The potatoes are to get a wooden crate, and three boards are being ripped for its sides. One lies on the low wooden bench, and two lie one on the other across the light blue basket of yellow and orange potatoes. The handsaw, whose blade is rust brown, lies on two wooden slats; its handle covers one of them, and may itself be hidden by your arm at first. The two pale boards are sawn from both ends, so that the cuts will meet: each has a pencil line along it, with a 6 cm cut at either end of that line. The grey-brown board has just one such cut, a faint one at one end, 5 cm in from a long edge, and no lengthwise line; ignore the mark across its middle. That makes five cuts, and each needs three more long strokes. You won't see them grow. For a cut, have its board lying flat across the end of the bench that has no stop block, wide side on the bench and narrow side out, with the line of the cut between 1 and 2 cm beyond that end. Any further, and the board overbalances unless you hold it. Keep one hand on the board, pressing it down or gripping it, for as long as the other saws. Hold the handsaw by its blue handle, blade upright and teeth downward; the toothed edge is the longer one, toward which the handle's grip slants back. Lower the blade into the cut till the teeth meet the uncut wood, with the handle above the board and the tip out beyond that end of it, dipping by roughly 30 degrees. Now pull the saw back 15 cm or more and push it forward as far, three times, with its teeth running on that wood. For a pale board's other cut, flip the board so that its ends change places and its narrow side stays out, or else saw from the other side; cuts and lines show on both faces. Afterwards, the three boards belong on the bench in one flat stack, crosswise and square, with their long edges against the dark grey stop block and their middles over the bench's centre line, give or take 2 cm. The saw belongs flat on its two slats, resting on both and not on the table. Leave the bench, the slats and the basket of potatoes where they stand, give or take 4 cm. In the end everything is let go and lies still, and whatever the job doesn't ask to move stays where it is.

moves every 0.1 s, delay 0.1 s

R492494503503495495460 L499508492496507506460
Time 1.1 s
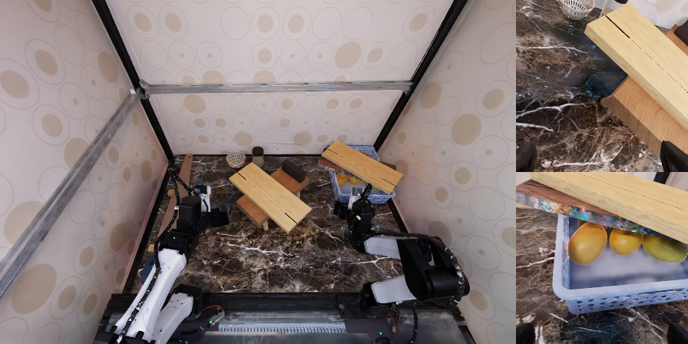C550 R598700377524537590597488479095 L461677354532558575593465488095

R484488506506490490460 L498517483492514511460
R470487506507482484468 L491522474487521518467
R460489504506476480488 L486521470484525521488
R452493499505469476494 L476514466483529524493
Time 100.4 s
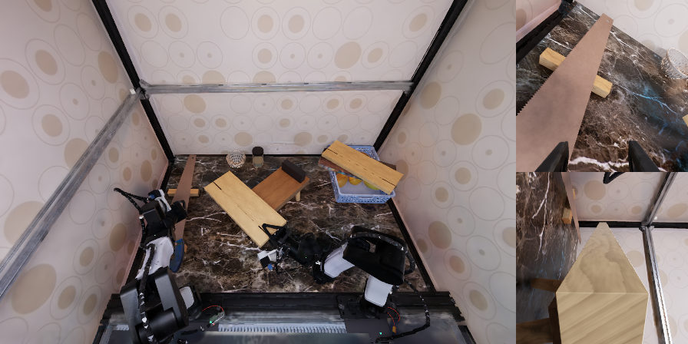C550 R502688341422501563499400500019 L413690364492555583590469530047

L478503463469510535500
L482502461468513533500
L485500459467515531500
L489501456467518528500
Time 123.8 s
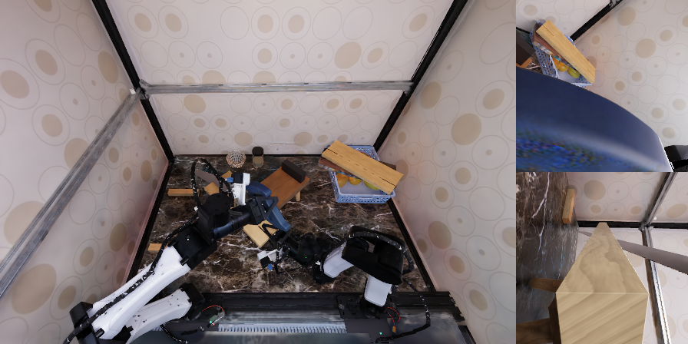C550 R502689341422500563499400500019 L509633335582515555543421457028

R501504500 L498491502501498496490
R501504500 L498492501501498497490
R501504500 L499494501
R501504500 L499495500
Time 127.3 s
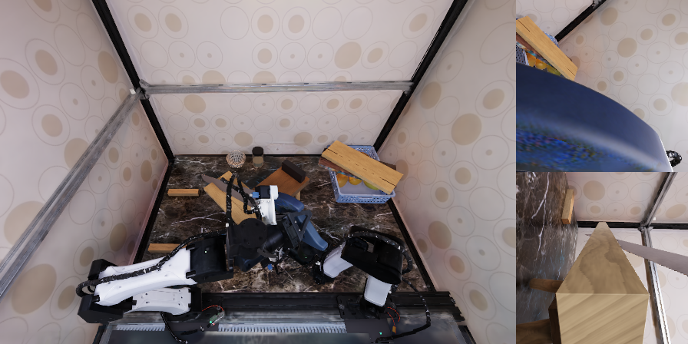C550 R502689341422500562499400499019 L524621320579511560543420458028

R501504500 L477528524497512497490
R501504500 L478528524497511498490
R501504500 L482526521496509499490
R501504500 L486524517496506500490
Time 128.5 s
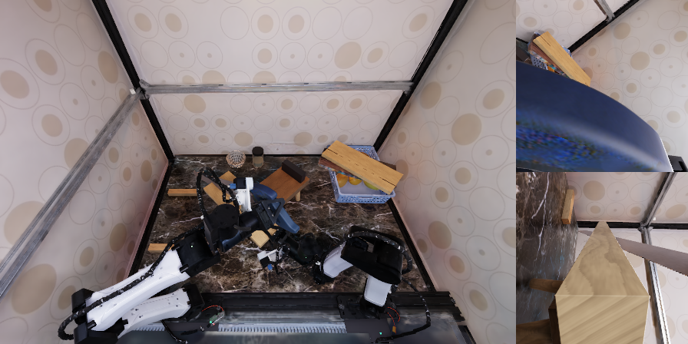C550 R502689341422500562499400499019 L517627328578511562544420459028

R501504500 L540485462494498504490
R501504500 L540485461495499504490
R501504500 L539485461496500504490
R501504500 L539485460497501504490
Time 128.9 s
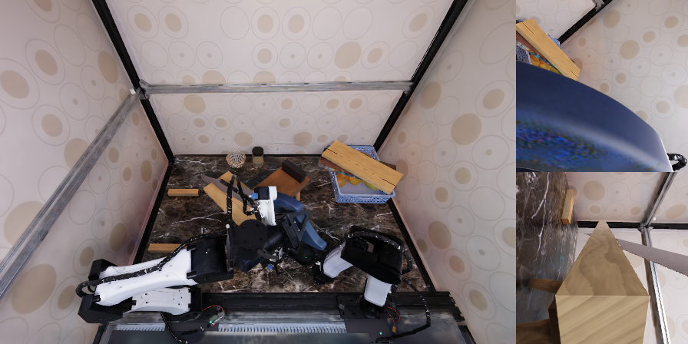C550 R502689341422500562499400499019 L530619314578513561545421459028

R501504500 L534488465498502503490
R501504500 L530491469498504504490
R501504500 L520496480500504504490
R501504500 L514497487502504504490
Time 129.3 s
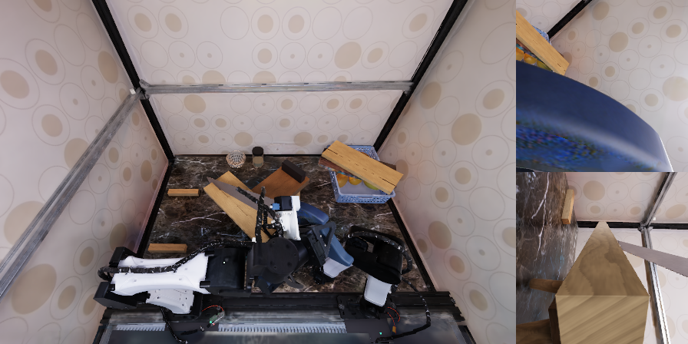C550 R502689341422500562500400499019 L540612304578512561545421459028

R501504500 L508494492502504502490
R501504500 L506487493503505499490
R501504500 L506489493503505500490
R501504500 L507494492503505501490
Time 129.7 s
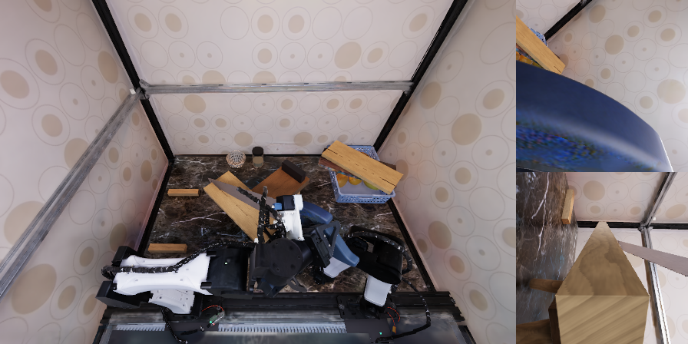C550 R502689341422500562500400499019 L539609305578510562543419459028

R501504500 L508497492503505503490
R501504500 L508498491503506503490
R501504500 L508499491503506503490
R501504500 L509501491503506504490
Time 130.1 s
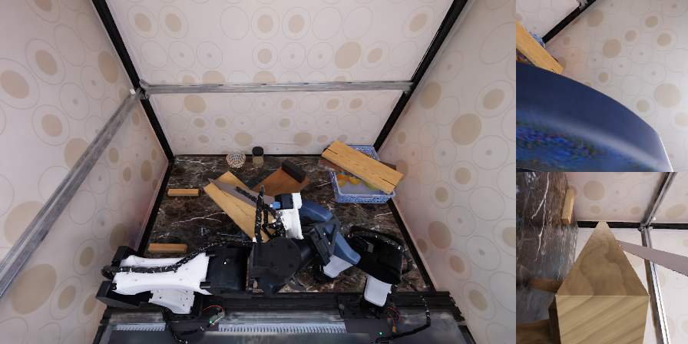C550 R502689341422500562500400499019 L539608305578509562542419459028

R501504500 L509502491502506504490
R501504500 L508502492502506504490
R501504500 L506504493502505504490
R501504500 L504504494501505503490
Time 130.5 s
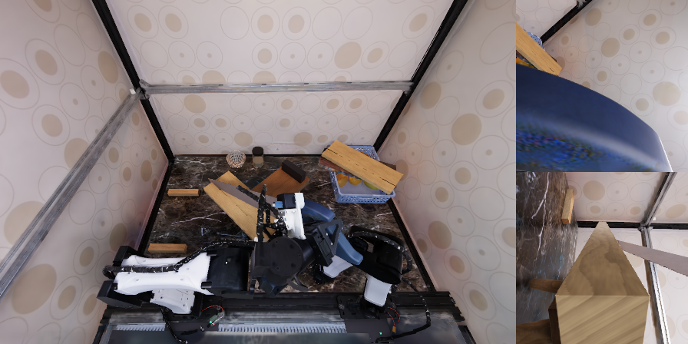C550 R502689341422500562500400499019 L540608304579509561542420458028

R501504500 L503503495501503502490
R501504500 L502501497
R501504500 L501500498
R501504500
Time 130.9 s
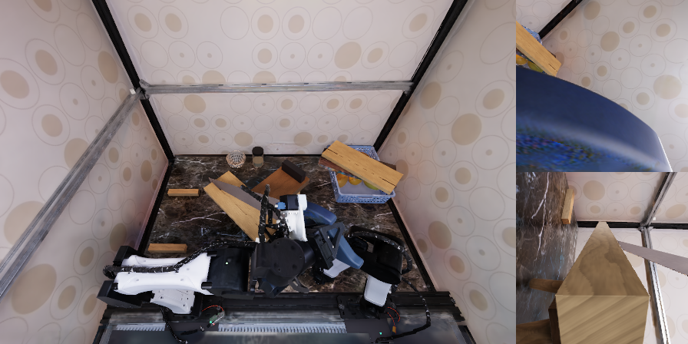C550 R502689341422500563500400499019 L541609303580510559543421456028

R501504500
R501504500
R501503500
R502504500
R502504500
R501504500
R501504500 L501499499498501498490
R501504500 L502498498496502495490
R502504501 L498500502496503495490
R502504501 L493503506496504494490
R501504500 L482510518497505494490
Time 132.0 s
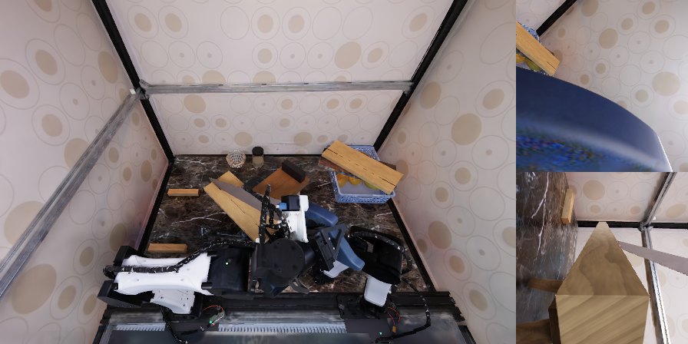C550 R502689341422500563500400499019 L542609302582511556541421454029

R501504499 L471515528497505493490
R501504500 L462515536497503491490
R502504501 L459513537497503490490
R502504500 L460513536498504490490
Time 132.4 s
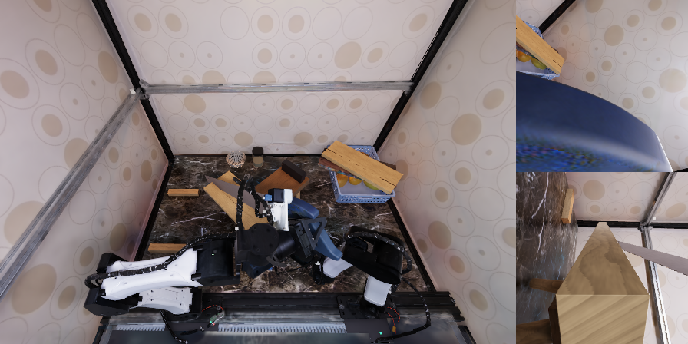C550 R502689341422500563500400499019 L529618315584510553539421453028

R501504500 L462514536499504491490
R501504500 L463515537500502492490
R501504500 L464515537500500492490
R501504500 L467512534500498493490
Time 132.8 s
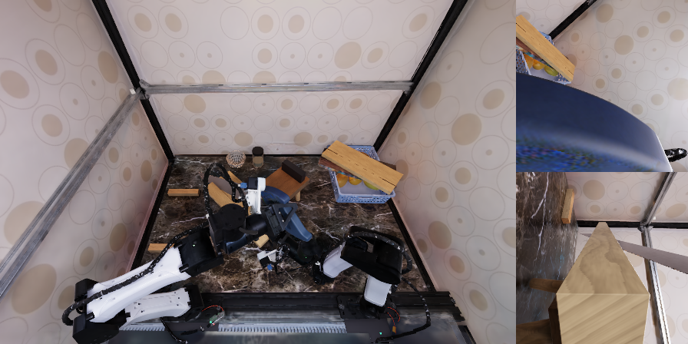C550 R502689341422500563500400499019 L518625327584509553538420453028

R501504500 L470509531500495493490
R502504500 L478502521500494493490
R502504500 L483498516499492493490
R502504500 L490493508498489493490
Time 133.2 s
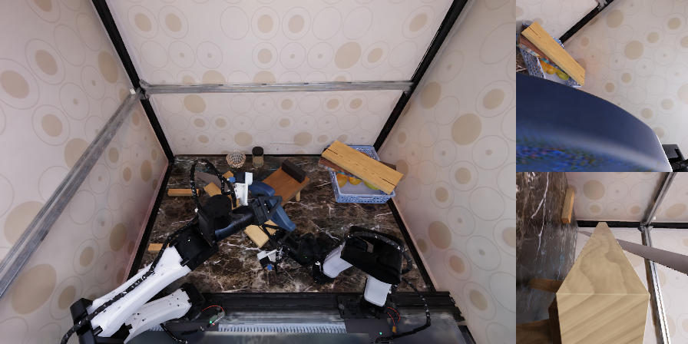C550 R502689341422500563500400499019 L512629333584510553539420454028

R502504500 L494490505497486493490
R501504500 L504483494496486494490
R501504500 L512476487495485494490
R502504500 L519470480494485494490
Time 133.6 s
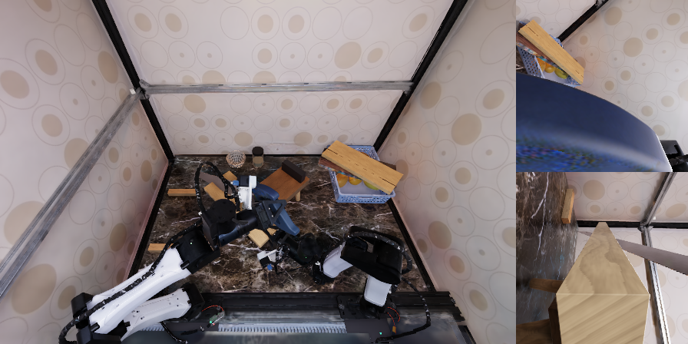C550 R502689341422500563500400499019 L517627327584510553539421452028

R502504500 L522470480494485494490
R501504500 L523473479494485495490
R501504500 L523474480494486496490
R502504500 L523474479494487496490
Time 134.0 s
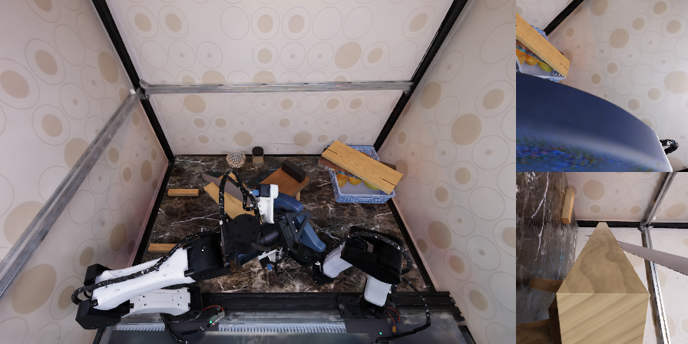C550 R502689341422500563500400499019 L531618312585511552539422452028

R502504500 L523474478494488496490
R501504500 L518478483494490496490
R501504500 L514483488494491496490
R501503500 L505491498495492496490
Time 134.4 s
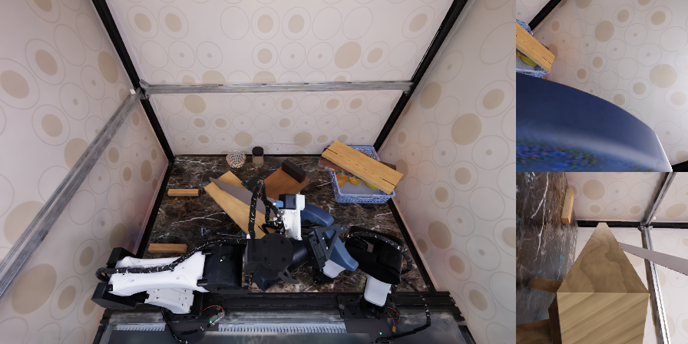C550 R502689341422500563500400499019 L542610301585509552538421452028

R501503500 L500495504495493496490
R501503500 L492502512495495496490
R501504499 L487504517495496495490
R501504499 L476511527495498495490
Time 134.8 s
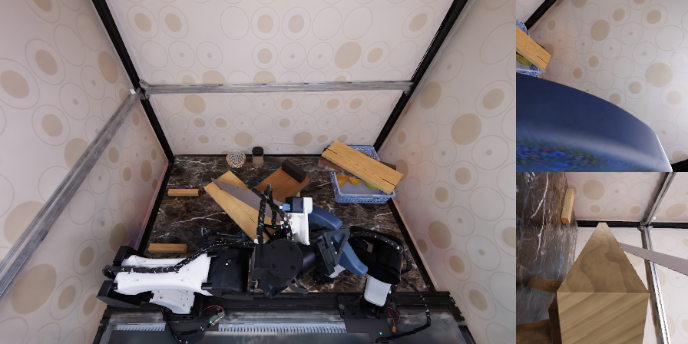C550 R502689341422500563500400499019 L543609300585509552538421452028

R501504499 L466517535495499494490
R501504500 L458519541496500493490
R501504499 L457517541496500491490
R501503499 L458517541497501491490
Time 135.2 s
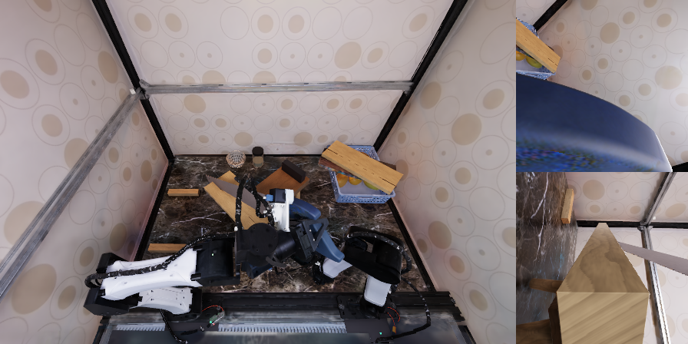C550 R502689341422500563500400499019 L531616312585509551538421452028

R501504499 L460517539498501491490
R501504500 L461517540499500492490
R501504500 L461516540499498493490
R501504499 L465513536500496494490
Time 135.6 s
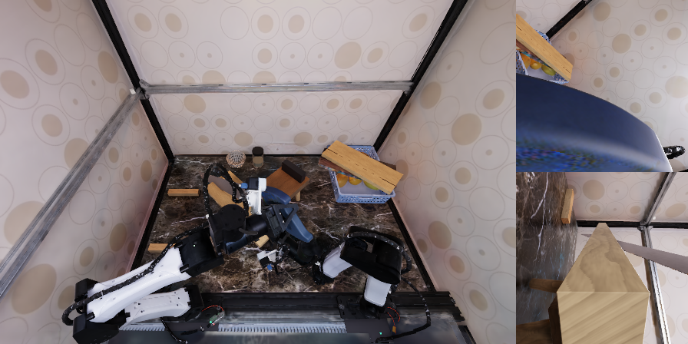C550 R501689341422500563500400499019 L518624326585509552537420452028

R501504499 L469511532500494495490
R501504499 L479507520500496496490
R501504500 L485503513501496498490
R501504500 L483491513499495499490
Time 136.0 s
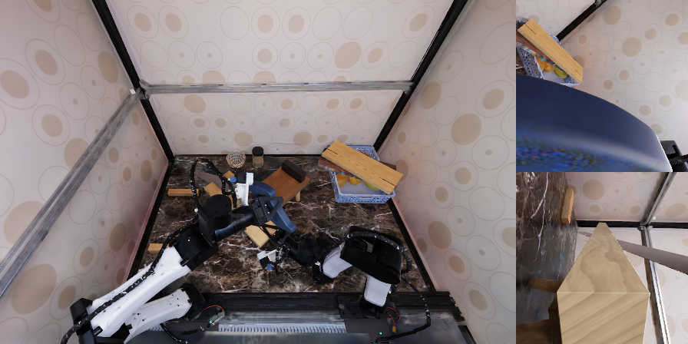C550 R501689341422500563500400499019 L512629333585510551538421453028

R501503500 L479482517497492501490
R501504499 L480461519498491499490
R501504499 L482443520501489497490
R501504499 L484457518501489497490
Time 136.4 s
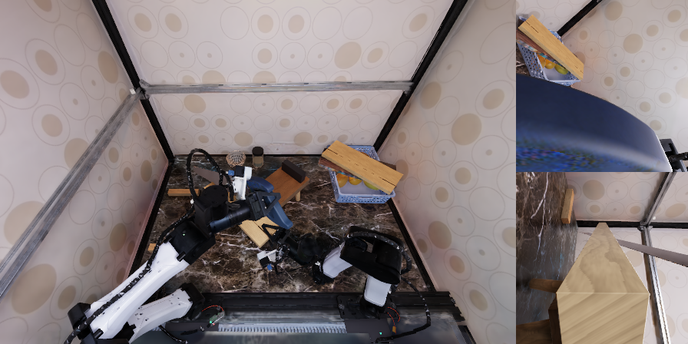C550 R501689341422500563500400499019 L510621335586513550539421453028

R501504499 L486477514500490497490
R501504499 L488497512498491499490
R501504500 L490503513496491499490
R501503500 L490499513497490497490
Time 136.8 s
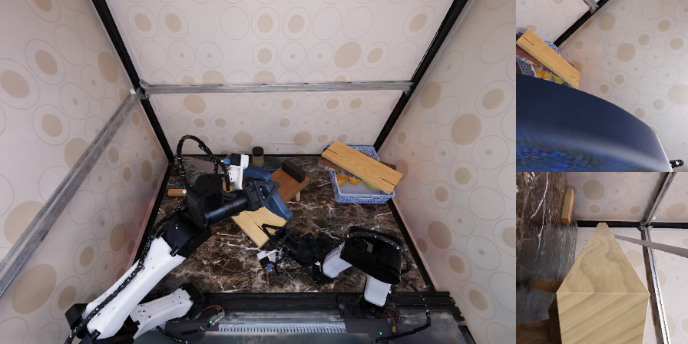C550 R501689341422500563500400499019 L509617335585513551540422452028

R501503500 L489495513499490496490
R501504499 L490492511500491496490
R501503499 L492493509500493496490
R501504499 L494493506500495496490
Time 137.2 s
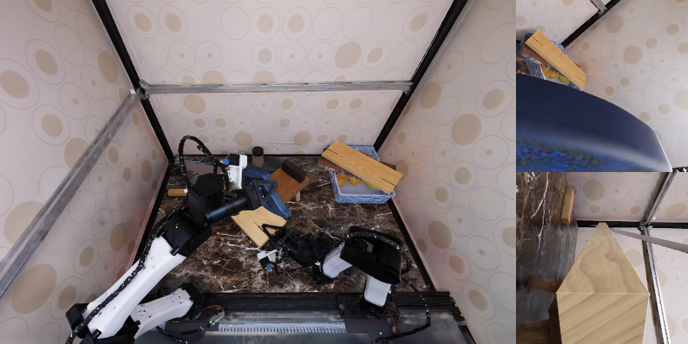C550 R501689341422500563500400499019 L508617338582514555543421456028

R501504500 L497493502501498497490
R501504500 L499494499
R501504500 L500496498
R501504499 L500498498
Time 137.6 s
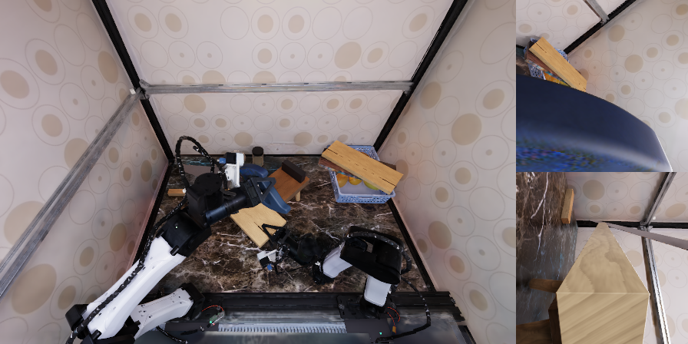C550 R501689341422500563500400499019 L507615339581511558542420457028

R501504499
R501503499
R501503500 L501502499
R501504500 L501502499
R501504500 L501502499
R501503500 L501502500
R501504500 L501502500
R501504499 L501502500
R501504499
R501503499 L502501499499497501490
R501504500 L503500497499494502490
R501504500 L510493488500494502490
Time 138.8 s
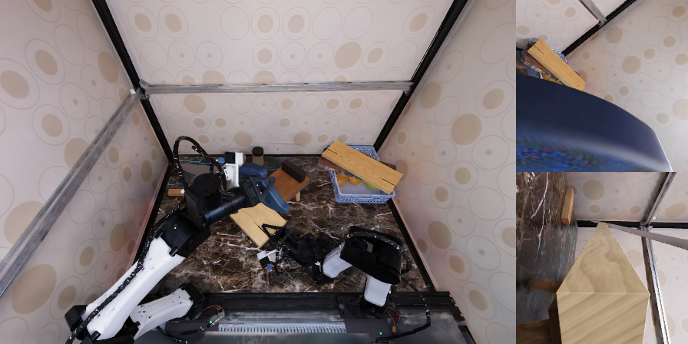C550 R501689341422500563500400499019 L507615338580511559542420457028

R501504500 L516487479500496502490
R501504499 L521478471501498501490
R501504499 L523475469501499501490
R501504499 L523478472500499501490
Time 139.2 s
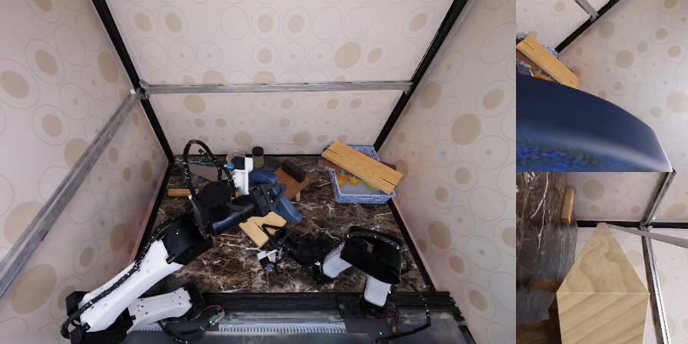C550 R501689341422500563500400499019 L515608327583508555539422452028

R501504500 L522484476499499501490
R501504500 L517494484499498502490
R501504500 L514502487498497502490
R501504499 L510512492498497503490
